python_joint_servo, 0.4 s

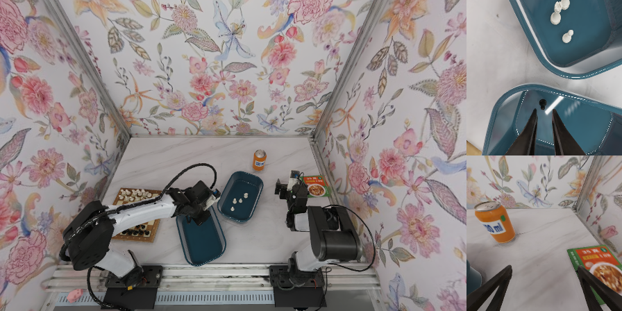R joints -2 89 16 53 4 -1, 369 -328 89, 94 -10 -34, -9 -99 3, 95. L joints -48 90 54 -35 1 0, 220 56 60, 20 -24 -95, -75 -66 1, 23. Camera -120 -60 882, 63 -1 -77, 0 -100 1
right.servo_j([-0.035, 1.545, 0.273, 0.919, 0.067, -0.009])
right.gripper.move(0.095)
left.servo_j([-0.836, 1.578, 0.947, -0.618, 0.017, 0.007])
left.gripper.move(0.023)

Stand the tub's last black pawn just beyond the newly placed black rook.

left.servo_j([-0.823, 1.646, 0.951, -0.616, 0.012, 0.010])
left.gripper.move(0.024)
